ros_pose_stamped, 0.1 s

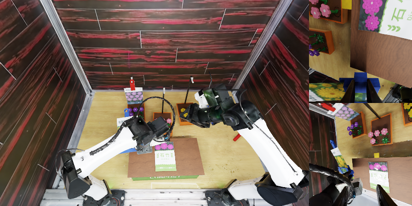R 252 -78 361, 38 56 -73, -4 -78 -62, 46. L 201 111 217, 32 10 -94, -93 -13 -33, 20. Camera -116 53 914, 63 0 -78, 0 -100 0
right_pose: {position: {x: 0.2518, y: -0.0785, z: 0.3605}, orientation: {x: -0.927, y: 0.084, z: -0.178, w: 0.319}}
right_gripper: {position: 0.0457}
left_pose: {position: {x: 0.2013, y: 0.1109, z: 0.2170}, orientation: {x: -0.748, y: 0.642, z: -0.089, w: 0.144}}
left_gripper: {position: 0.0197}

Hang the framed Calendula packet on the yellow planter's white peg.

right_pose: {position: {x: 0.2659, y: -0.0725, z: 0.3620}, orientation: {x: -0.914, y: 0.206, z: -0.156, w: 0.313}}
right_gripper: {position: 0.0462}
left_pose: {position: {x: 0.2150, y: 0.1225, z: 0.2244}, orientation: {x: -0.653, y: 0.718, z: -0.105, w: 0.217}}
left_gripper: {position: 0.0078}
